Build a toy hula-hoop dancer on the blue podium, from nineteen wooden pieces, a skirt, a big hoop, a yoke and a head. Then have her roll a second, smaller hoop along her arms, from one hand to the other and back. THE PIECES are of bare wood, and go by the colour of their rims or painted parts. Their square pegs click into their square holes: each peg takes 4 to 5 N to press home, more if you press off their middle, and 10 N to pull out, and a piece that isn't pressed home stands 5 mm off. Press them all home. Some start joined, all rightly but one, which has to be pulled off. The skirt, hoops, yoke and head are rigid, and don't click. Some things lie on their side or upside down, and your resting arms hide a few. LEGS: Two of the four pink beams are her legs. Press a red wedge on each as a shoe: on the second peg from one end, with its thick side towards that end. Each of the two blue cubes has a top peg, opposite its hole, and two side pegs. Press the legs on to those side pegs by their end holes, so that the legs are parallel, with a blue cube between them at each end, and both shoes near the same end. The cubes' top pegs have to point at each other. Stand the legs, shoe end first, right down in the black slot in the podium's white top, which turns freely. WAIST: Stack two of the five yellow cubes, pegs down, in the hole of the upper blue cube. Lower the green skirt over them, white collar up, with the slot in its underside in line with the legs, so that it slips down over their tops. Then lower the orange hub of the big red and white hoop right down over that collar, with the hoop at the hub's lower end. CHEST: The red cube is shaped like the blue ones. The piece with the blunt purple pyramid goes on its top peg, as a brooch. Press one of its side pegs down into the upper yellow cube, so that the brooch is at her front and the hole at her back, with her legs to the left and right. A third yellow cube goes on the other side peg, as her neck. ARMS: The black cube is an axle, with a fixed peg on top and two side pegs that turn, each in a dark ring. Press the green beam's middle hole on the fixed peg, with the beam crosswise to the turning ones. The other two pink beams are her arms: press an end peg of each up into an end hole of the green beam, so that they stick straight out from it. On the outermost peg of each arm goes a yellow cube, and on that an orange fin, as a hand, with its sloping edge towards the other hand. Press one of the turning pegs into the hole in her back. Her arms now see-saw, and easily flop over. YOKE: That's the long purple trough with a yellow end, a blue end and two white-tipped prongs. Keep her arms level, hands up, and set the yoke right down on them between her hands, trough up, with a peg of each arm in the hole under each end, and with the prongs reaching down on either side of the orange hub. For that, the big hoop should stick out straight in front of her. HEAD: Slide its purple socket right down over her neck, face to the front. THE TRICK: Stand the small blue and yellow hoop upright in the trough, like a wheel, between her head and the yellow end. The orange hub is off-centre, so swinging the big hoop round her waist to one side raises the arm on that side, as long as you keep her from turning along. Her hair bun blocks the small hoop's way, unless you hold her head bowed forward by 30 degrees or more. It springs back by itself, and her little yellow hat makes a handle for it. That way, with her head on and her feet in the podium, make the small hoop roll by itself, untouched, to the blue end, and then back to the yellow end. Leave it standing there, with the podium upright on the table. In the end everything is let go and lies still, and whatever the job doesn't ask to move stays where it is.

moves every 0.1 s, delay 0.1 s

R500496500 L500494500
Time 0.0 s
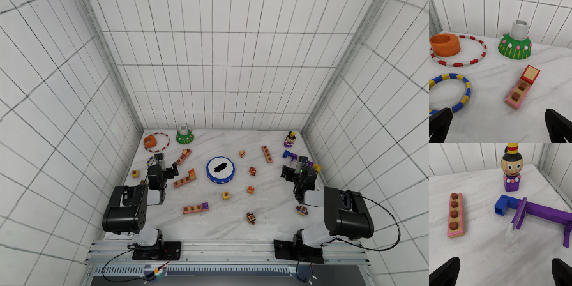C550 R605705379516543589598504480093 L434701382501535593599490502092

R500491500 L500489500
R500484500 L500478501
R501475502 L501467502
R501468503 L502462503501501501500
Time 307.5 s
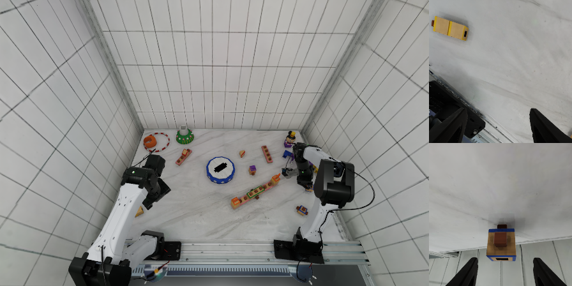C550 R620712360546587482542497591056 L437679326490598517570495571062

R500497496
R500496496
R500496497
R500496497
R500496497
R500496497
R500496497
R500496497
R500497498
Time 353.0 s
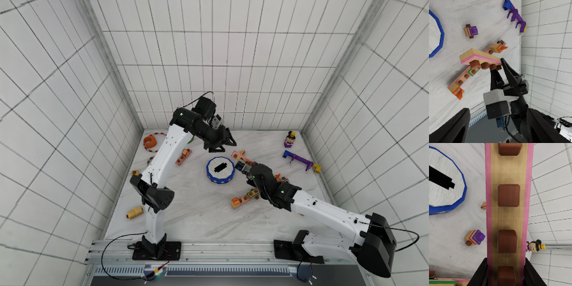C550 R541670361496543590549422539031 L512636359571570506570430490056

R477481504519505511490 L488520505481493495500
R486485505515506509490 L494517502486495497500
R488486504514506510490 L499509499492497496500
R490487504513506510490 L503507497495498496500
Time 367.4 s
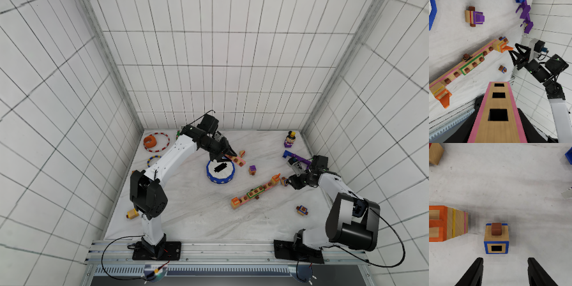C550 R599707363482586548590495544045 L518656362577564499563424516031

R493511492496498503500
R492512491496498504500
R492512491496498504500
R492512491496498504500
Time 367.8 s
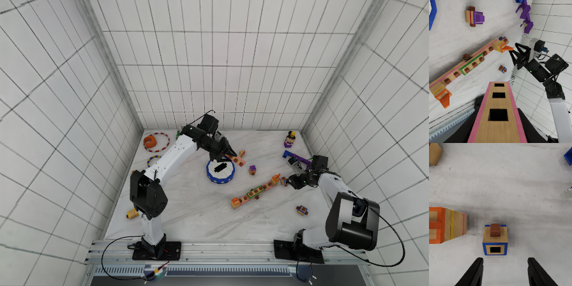C550 R599707364482586549590494544045 L518656362577564499563424516031

R493511492496498504500
R493510492496498503500
R492511491495498503500
R492511491496498503500
R493511491495498503500
R493511491495498503500
R493510492496498503500
R493510491496498503500
R493510492496498503500
R493510491495498503500
R490519491494498504500
R486527491493497505500
R485534495493497505500
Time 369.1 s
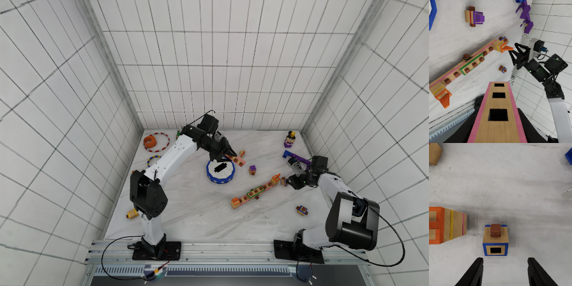C550 R599708364482586548590495544045 L518656362577564499563424516031

R484534497493498504500
R487526499496498503500
R490520500497499502500
R493517499497499502500
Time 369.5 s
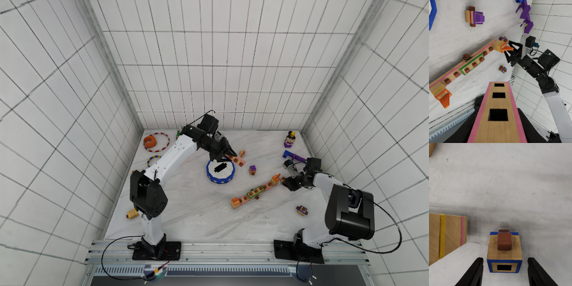C550 R596716365479587545589498545045 L518656362577564499563424516031

R493518497497499502500
R492519496496499501500
R492517494496498501500
R493515492495498501500
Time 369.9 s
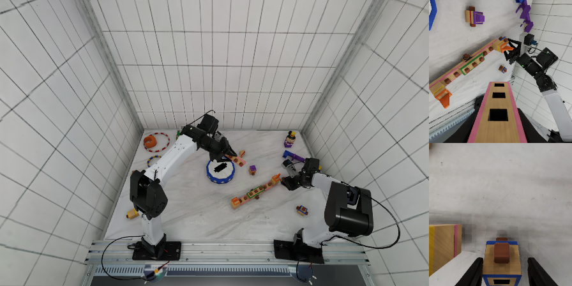C550 R595718367479586547590498544045 L518656362577564499563424516031

R495513491495499501500
R496508493497499501500
R497504496498499501500
R496504496
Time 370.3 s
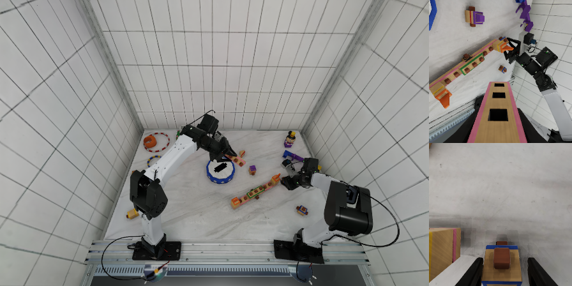C550 R595718367479586547590497544045 L518656362577564499563424516031

R496504495
R496504495
R496504495498498501500
R496505495498498501500
R496504495498498501500
R496504495498498501500
R496505494497498501500
R496505494497498501500
R496505494497498501500
R496505494497498501500
R496505494497498501500
R496505494497498501500
R494507491496498501500
R493509489495497501500
R493510489495497502500
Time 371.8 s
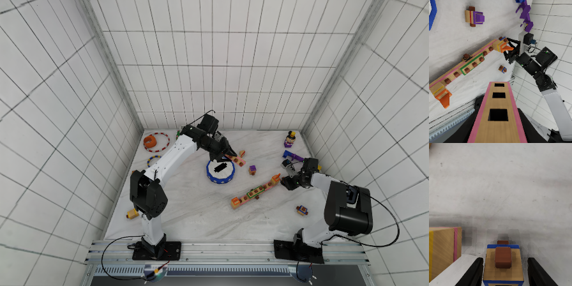C550 R595718367479586546589498545045 L518656362577564499563424516031

R494509490496498501500
R495509491496498501500
R499504497499500501500
R504500501501501500500
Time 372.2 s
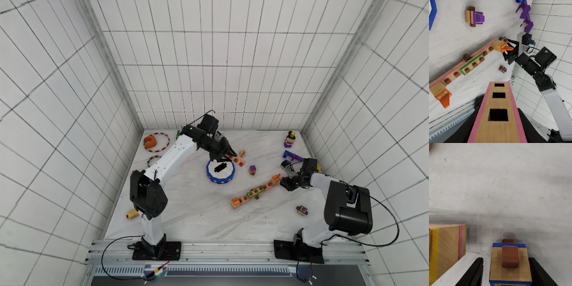C550 R594719366478587544589499546045 L518656362577564499563424516031

R504500501
R503500501
R502500501
R502500501
R502500501
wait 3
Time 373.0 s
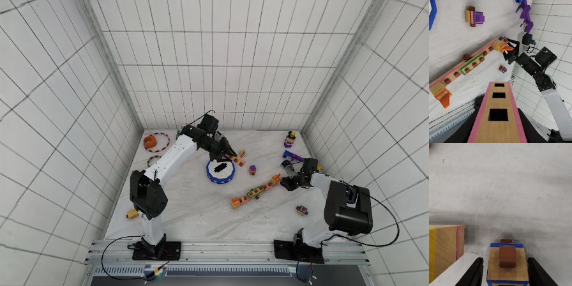C550 R594719366479587545589499545045 L518656362577564499563424516031

hold
R498501499500499500460
R497502499500499500460
R497502499499499501470
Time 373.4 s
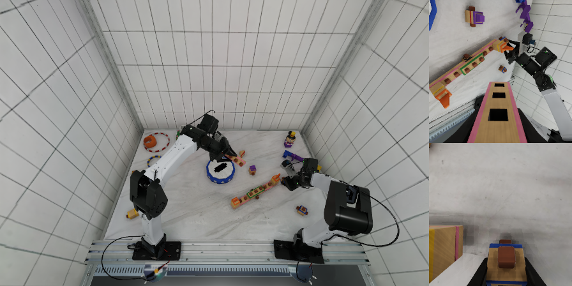C550 R594719366479586546589498545031 L518656362577564499563424516031

R497501499499499501470
R497501499499499500470
R497501499
R497501499
R498501499
R498501499
R499501499
R499501499
R499501499
R499501499
R499501499
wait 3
R499494499 L495498499503503498490
R499487500 L490496499505505496490
R499475501500500501490 L484494496508510492490
R500464504 L478491493511512489490
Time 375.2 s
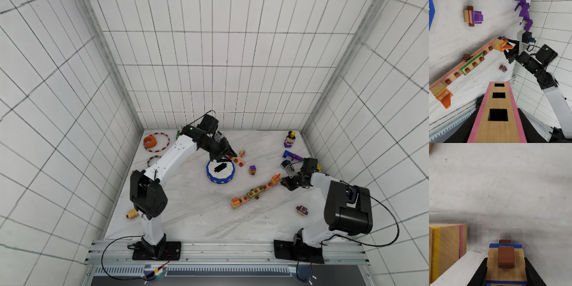C550 R594718366478587543589500546031 L517657361578563497563423512031

R498453509505502502490 L475484491515514486490
R495447513507503503490 L476478489518515483490
R493459510506503504490 L484478490516513485490
R489461512506504507490 L486482490515512486490
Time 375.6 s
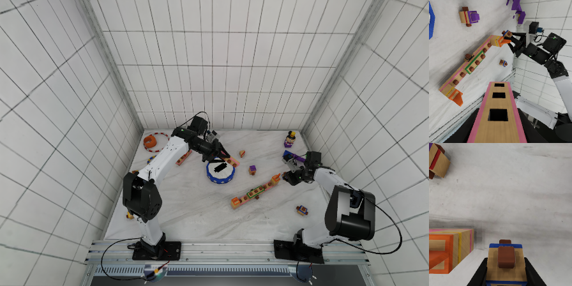C550 R594707369478586546589499546031 L509656360583556495556417498031

R486462515507506509490 L486484490515511486490
R485459519508506510490 L485486490514510487490
R482454524511507512490 L483484490516510486490
R481452526512507513490 L484482490517510485490
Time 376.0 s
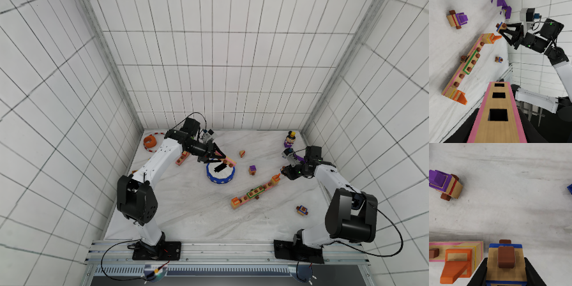C550 R590699373474583550590503543031 L504654358588548493546413484031

R480453526512507514490 L484483489517509485490
R478450529513507515490 L484483489517508485490
R477448530514507516490 L484482489517508485490
R477448530514506517490 L485482489517507485490
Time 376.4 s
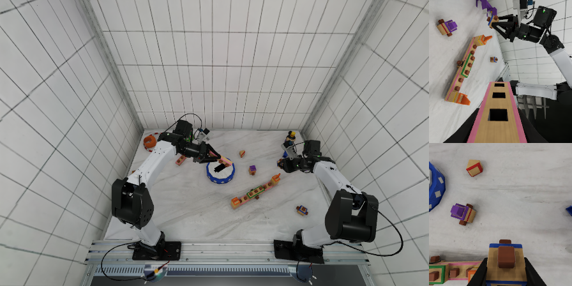C550 R584690378468577556592511539031 L499652357592538492534411469031

R475447529514505518490 L486483491516507486490
R474446528514504519490 L488483492515506487490
R473448527514504518490 L489483494514505487490
R472448525513503519490 L492484496512504489490
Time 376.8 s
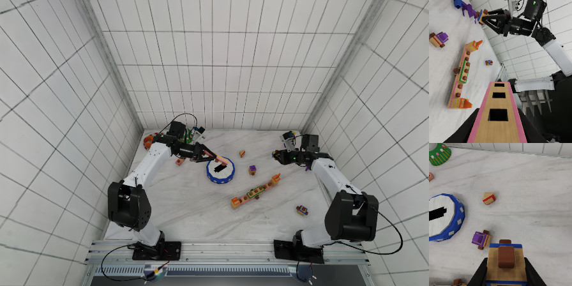C550 R576680385459567563591521536031 L495650356595530492523413456031

R470448524512502520490 L495484498510504491490
R473449522512501520490 L498484500508503492490
R471449521511500521490 L500485501506502494490
R469450519510499522490 L501486503504502495490
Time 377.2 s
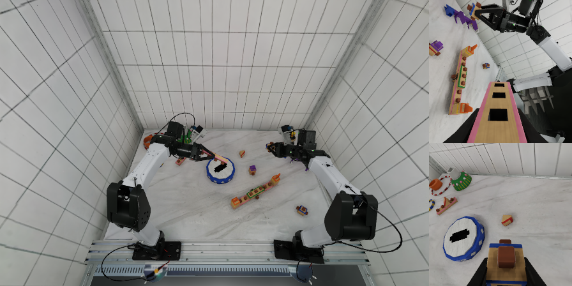C550 R567670390450555567586534537031 L494648356597525492517416449031

R471453517510499520490 L501487503503502496490
R469451514510497521490 L501489502502502496490
R468449511509496522490 L500494500500501497490
R472452510509496519490 L500496498499501497490
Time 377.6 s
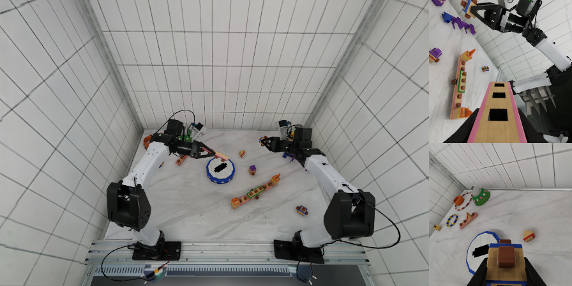C550 R558663393440543567578547540031 L494646357597523492515418445031

R470451507509495520490 L500496498499501497490
R468450504508494521490 L500497498499501497490
R473455503508494519490 L500497498498501498490
R471455500507493520490 L500497497498501498490
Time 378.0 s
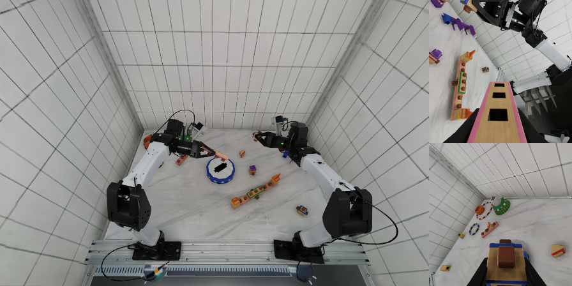C550 R548656394430531564567560545031 L494645357597523492515418444031

R469454497506491521490 L499497497497501498490
R475459497506493517490 L499497497498501498490
R473461492506491518490 L500497497498501498490
R472460489505489519490 L500497497498501498490
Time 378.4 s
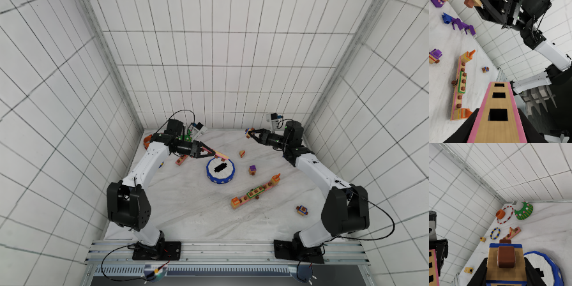C550 R538649393421519558552570549031 L494645357597523492515418445031

R468462484504487520490 L500497497498501498490
R467467480502485520490 L499497498498501498490
R470473477501484519490 L499497498498501498490
R472476475501484518490 L500497497498501498490
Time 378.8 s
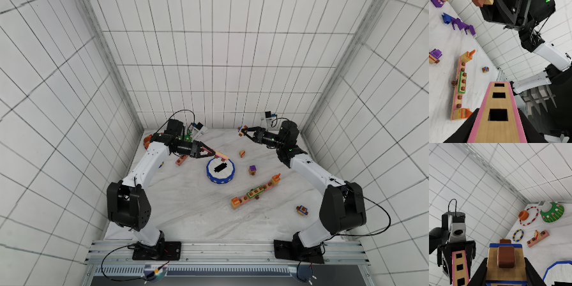C550 R528643389412505546533577554031 L494645357597523492515418445031

R475479473501484516490 L500497498498501498490
R477481471501484515490 L500497498498501497490
R480484470501485514490 L500497498498501498490
R482488471501485513490 L500497498498501498490
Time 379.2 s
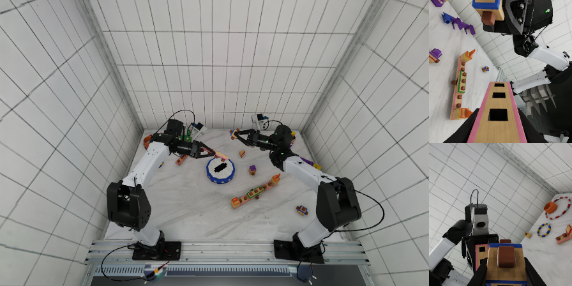C550 R518641381405495531513583554031 L494645357597523492515418445031

R489489479502490510490 L500497498498501498490
R492491481502491508490 L499497498498501498490
R495493481502492508490 L500497498498501498490
R494495481502492507490 L500497498498501498490
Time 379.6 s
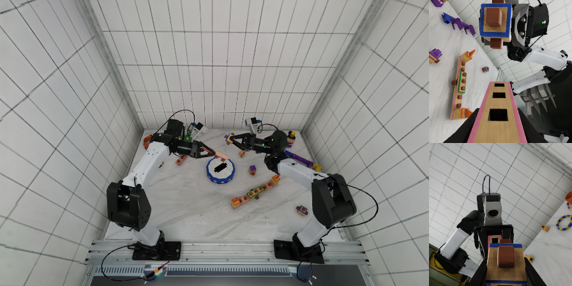C550 R513642375402488519500585552031 L494645357597523492515418445031

R495499484502493506490 L500497498498501498490
R497499487502495505490 L500497498498501498490
R499497489503497505490 L500497498498501498490
R500498490503497505490 L500497498498501498490
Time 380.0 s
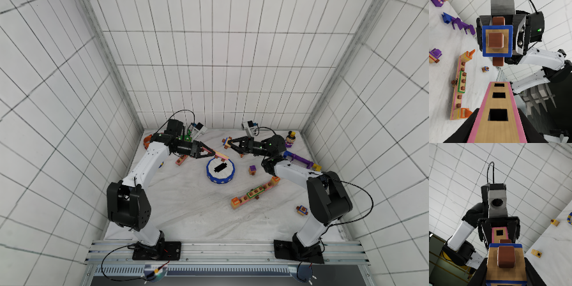C550 R510644372402486512493586550031 L494645357597523492515418445031

R500497491503498504490 L500497498498501498490
R500499492503498504490 L500497498
R500499492502499504490 L499498498
R501498494503499503490
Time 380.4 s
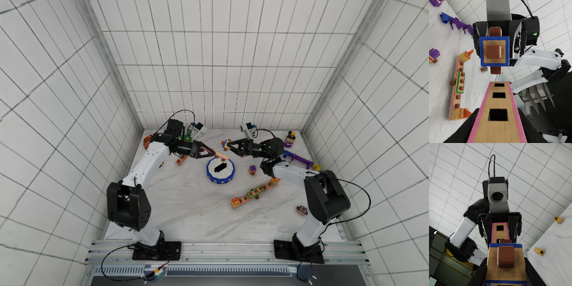C550 R509645370402484509491586550031 L494645357597522491514417445031

R502497496502500503490
R503494497503501503490
R503494498503501503490
R503495498503501503490
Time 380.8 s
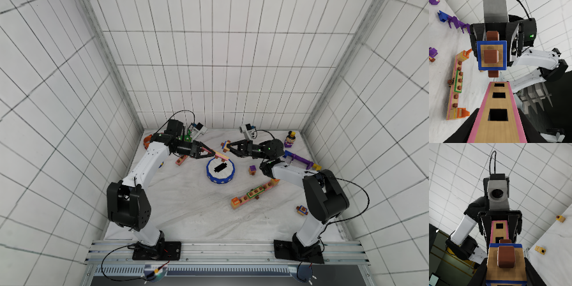C550 R509646369402484507489586550031 L494645356597521491513417446031

R503495498502501503490
R502495498502501502490
R502496499502501502490
R502496499502501502490
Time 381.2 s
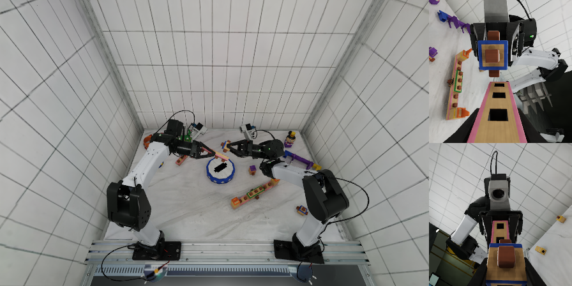C550 R509646369402483507489586550031 L494645356597521491513417446031

R503496499502501502490
R502496499502501502490
R502496499502501502490
R503496499502502502490
R503495499502502502490
R501498499501501501490 L498500503500500499490
R500500500500500500490 L497500505499499499490
L496501506499499498490
L496500505
R501497500 L499499503
R501496500 L502500502
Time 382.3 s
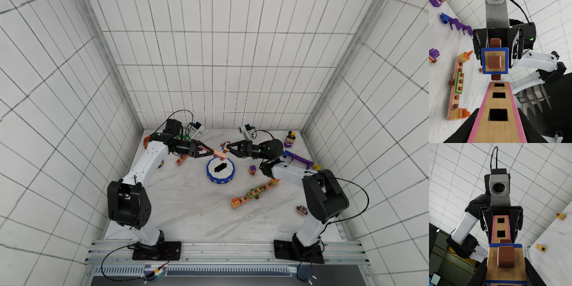C550 R508647368401485506490587548031 L493645358598520492513416448031

R501495500 L503499501
R501495500 L503498501
R501495500 L503498501
R501495500 L503498501
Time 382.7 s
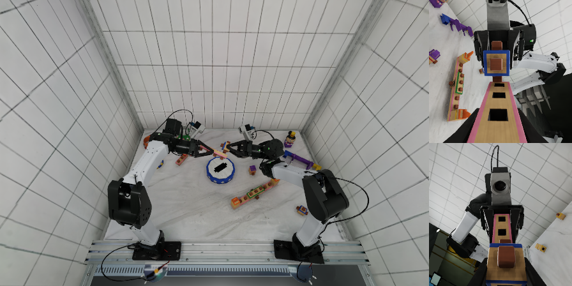C550 R508647368401485506490587548031 L493645359598519492513416448031

R501495500 L503499501
R501495500 L504499501
R501496500 L503499500
R501496500 L503499500
